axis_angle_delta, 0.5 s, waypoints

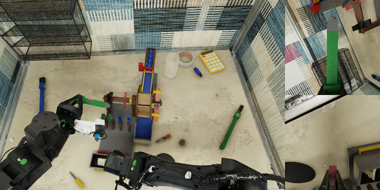R 130 -28 48, 16 2 -99, 37 93 8, 11. L 324 152 269, 92 -22 -32, -20 42 -88, 20. Camera 19 -46 827, 49 -2 -87, -5 -100 -1

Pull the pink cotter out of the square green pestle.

right position: -0.6 -1.1 -2.0; rotation: -0.93 0.30 0.22 4.5; gripper: 0.0
left position: 0.0 0.0 0.0; gripper: 0.0
